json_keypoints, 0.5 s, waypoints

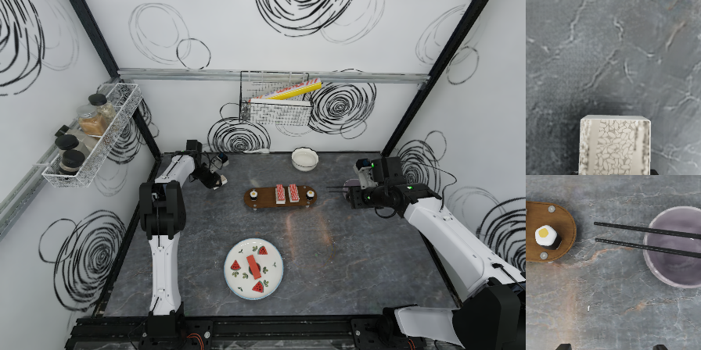R 361 -255 189, 57 8 -82, 14 -99 0, 49. L 546 251 33, 30 -36 -88, -75 -66 2, 36. Camera -57 67 800, 64 -2 -77, -1 -100 1
{"right": {"points": [292.8, -264.4, 287.0, 355.9, -220.3, 188.7, 365.4, -289.1, 188.4]}, "left": {"points": [509.4, 294.8, 138.7, 524.6, 232.5, 33.6, 566.6, 269.6, 32.5]}}

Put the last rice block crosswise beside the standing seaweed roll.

{"right": {"points": [292.6, -264.1, 286.9, 355.9, -220.1, 188.6, 365.3, -289.3, 188.4]}, "left": {"points": [480.2, 223.2, 205.4, 507.0, 176.9, 95.6, 531.5, 215.0, 94.9]}}
